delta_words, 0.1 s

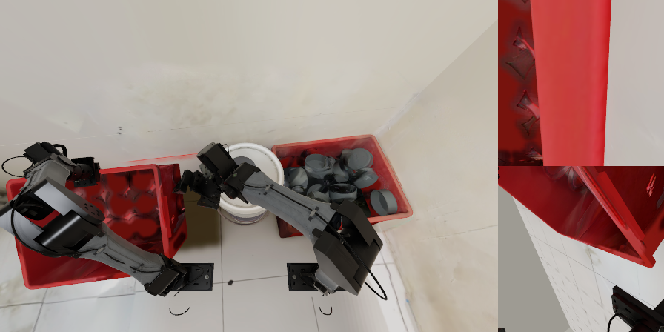R -186 563 173, -80 59 -14, 60 78 -18, 92. L -593 672 307, -22 88 41, -12 -44 89, 15. Camera 728, 0 90 44, 100 0 0

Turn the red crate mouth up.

R tipaway 0 L left 11 down 2 away 14 ccw 1 tipleft 1 close 15
